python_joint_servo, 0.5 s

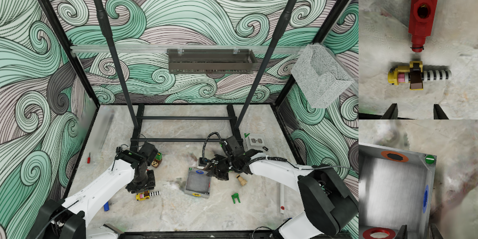R joints 30 96 51 -23 -25 -54, 272 -70 63, 11 55 -83, 99 -7 8, 21. L joints -25 79 51 -63 0 -38, 193 210 92, 1 -1 -100, 21 -98 1, 37. Camera -52 74 844, 63 -1 -78, -1 -100 1
right.servo_j([0.526, 1.668, 0.885, -0.407, -0.437, -0.937])
right.gripper.move(0.021)
left.servo_j([-0.440, 1.372, 0.892, -1.093, 0.000, -0.666])
left.gripper.move(0.037)

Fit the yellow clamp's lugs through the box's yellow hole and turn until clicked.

right.servo_j([0.451, 1.644, 0.772, -0.177, -0.594, -0.766])
right.gripper.move(0.020)
left.gripper.move(0.038)
